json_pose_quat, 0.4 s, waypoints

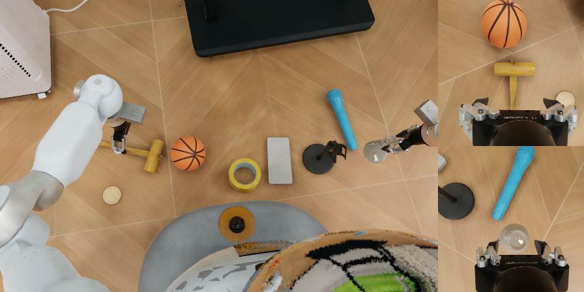R 406 -545 123, 22 13 -97, 53 -85 1, 67. L 505 281 168, 0 -1 -100, -93 37 -1, 101. Camera 75 57 1244, 33 -4 -94, -12 -99 0
{"right": {"position": [0.406, -0.545, 0.123], "rotation": [0.033, -0.952, -0.276, -0.126], "gripper": 0.067}, "left": {"position": [0.505, 0.281, 0.168], "rotation": [0.001, 0.563, -0.826, 0.004], "gripper": 0.101}}

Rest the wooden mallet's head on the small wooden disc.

{"right": {"position": [0.405, -0.543, 0.122]}, "left": {"position": [0.503, 0.281, 0.166], "gripper": 0.099}}
